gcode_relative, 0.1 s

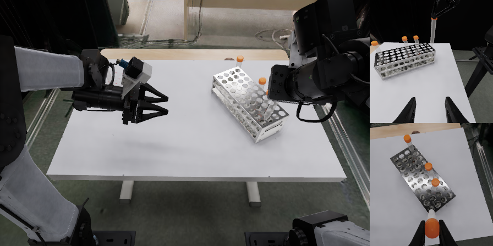R 293 -200 216, 62 -7 -78, -14 -99 -2, 20. L 297 68 157, 4 -97 -25, -100 -4 0, 40. Camera -56 16 567, 59 0 -81, 0 -100 1

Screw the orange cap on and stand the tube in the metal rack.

T1 G91 G1 X-0.1 Y-0.5 Z-0.3 A0.0 B0.0 C0.0 S7.0
T2 G91 G1 X0.0 Y0.0 Z0.0 A0.0 B0.0 C0.0 S40.4
